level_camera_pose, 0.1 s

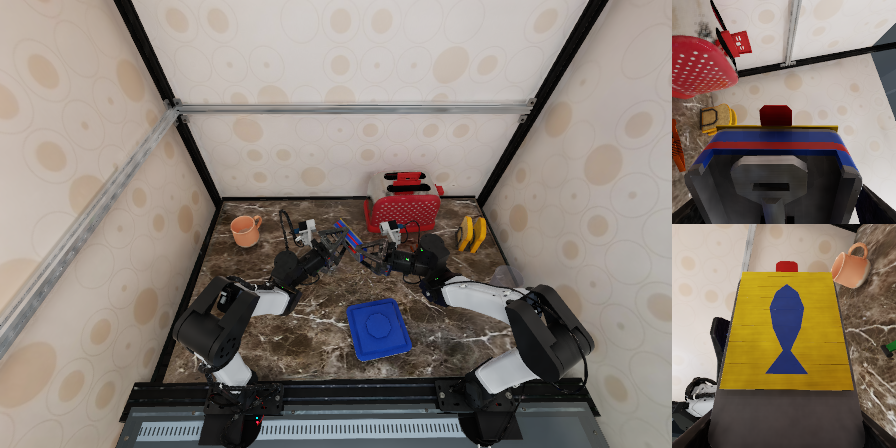R 67 637 426, -97 2 24, 8 97 24, 76. L 26 623 471, 79 -21 57, -8 -96 -25, 90. Camera 879, 0 77 64, 100 0 0
R517659357403502524508597524076 L507656368579479557492404475090

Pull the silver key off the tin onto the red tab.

R517658356403501523507596526065 L503657364580479556492404475090
